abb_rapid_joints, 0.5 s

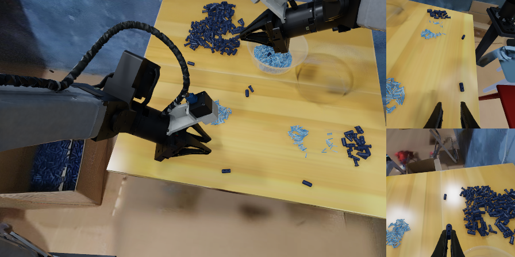R joints 16 131 102 -25 -49 -42, 488 -34 115, 16 84 -52, 97 -22 -5, 7. L joints -25 98 44 -7 53 46, 245 48 66, -7 -84 -53, -99 -1 15, 24. Camera 37 58 557, 44 3 -90, 4 -100 -1
T_ROB_R: MoveAbsJ [16.3,130.6,102.2,-24.5,-49.3,-41.6], vmax, fine, tool0;
T_ROB_R: g_MoveTo 6.9;
T_ROB_L: MoveAbsJ [-24.8,97.9,43.8,-7.3,52.7,45.6], vmax, fine, tool0;
T_ROB_L: g_MoveTo 24.3;

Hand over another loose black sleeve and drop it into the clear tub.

T_ROB_R: MoveAbsJ [12.0,135.0,117.7,-47.2,-36.0,-48.3], vmax, fine, tool0;
T_ROB_R: g_MoveTo 0.4;
T_ROB_L: MoveAbsJ [-33.2,96.7,32.1,15.1,44.4,32.6], vmax, fine, tool0;
T_ROB_L: g_MoveTo 25.3;
